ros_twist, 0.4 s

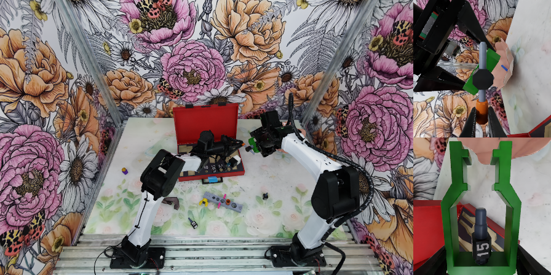R 431 -198 172, 52 9 -85, -73 -48 -49, 76. L 437 -115 163, 26 -96 -6, -9 4 -100, 13. Camera -137 54 881, 65 -1 -76, -1 -100 1

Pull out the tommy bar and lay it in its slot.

right_twist: {linear: {x: 0.011, y: 0.007, z: 0.008}, angular: {x: 0.03, y: -0.06, z: -0.01}}
right_gripper: {position: 0.034}
left_twist: {linear: {x: 0.042, y: 0.034, z: -0.020}, angular: {x: -0.03, y: 0.06, z: -0.11}}
left_gripper: {position: 0.000}
